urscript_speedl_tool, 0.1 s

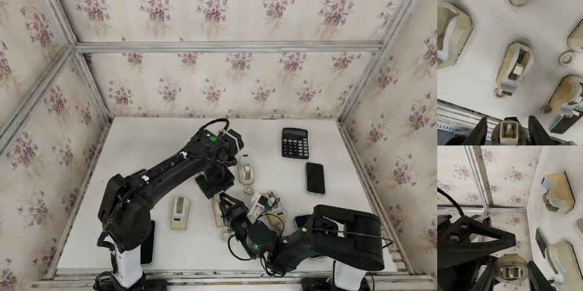R 22 714 370, -52 1 86, 2 100 -1, 36. L 0 710 392, 6 100 2, 85 -7 51, 45. Camera 870, 1 77 64, 100 -1 0

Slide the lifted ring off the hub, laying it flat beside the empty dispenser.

speedl(in_tool([0.000, 0.000, 0.000, 0.00, 0.00, 0.00]), a=5) # right
rq_move(183) # right
speedl(in_tool([0.005, 0.002, -0.003, 0.00, 0.00, 0.00]), a=5) # left
rq_move(134) # left
